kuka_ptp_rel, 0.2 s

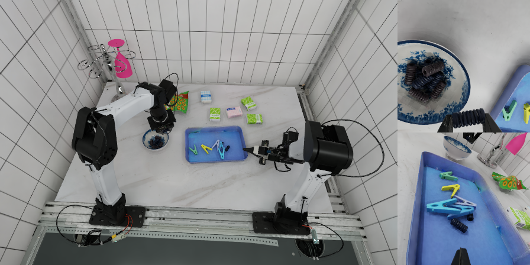R joints -11 107 32 7 -79 -95, 285 -193 52, 26 95 -18, 88 -15 46, 0. L joints -23 106 86 -65 1 -50, 336 155 104, 8 -5 -100, 43 -90 8, 29. Camera -176 -15 833, 57 3 -82, 5 -100 -1

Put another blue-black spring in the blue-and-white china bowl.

L: PTP_REL {A1 3.59, A2 0.26, A3 -1.22, A4 1.46, A5 0.03, A6 6.80}
L: GRIP(26.7)
